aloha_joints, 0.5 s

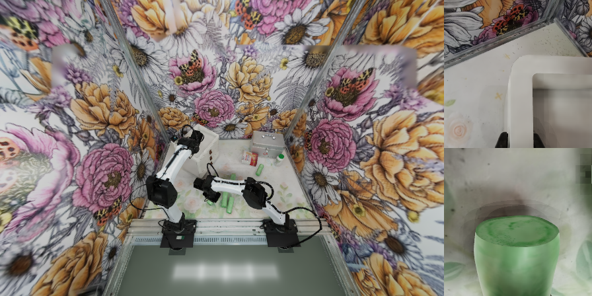R joints 68 135 110 -67 -1 99, 160 111 24, -2 -3 -100, -52 -86 3, 26. L joints -17 98 97 -69 -44 -71, 387 309 262, 44 59 -68, 86 -50 11, 17. Camera -128 55 901, 65 -1 -76, -1 -100 1
[-0.295, 1.704, 1.685, -1.204, -0.773, -1.236, 0.18, 1.195, 2.354, 1.914, -1.164, -0.020, 1.735, 0.28]

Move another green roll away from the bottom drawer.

[-0.295, 1.704, 1.685, -1.204, -0.773, -1.236, 0.03, 1.197, 2.350, 1.889, -1.114, -0.021, 1.720, 0.10]
